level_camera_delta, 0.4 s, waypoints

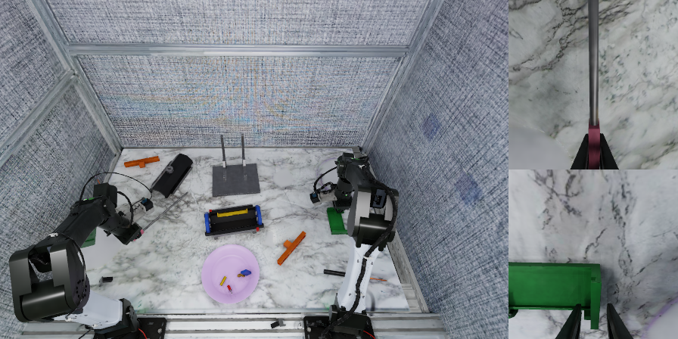R 329 859 534, 6 100 0, -1 0 100, 26. L -400 822 401, 14 97 19, 80 0 -61, 9. Camera 887, 0 76 65, 100 -1 0

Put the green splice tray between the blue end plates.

R502503500500501499499 L500500500500500500491
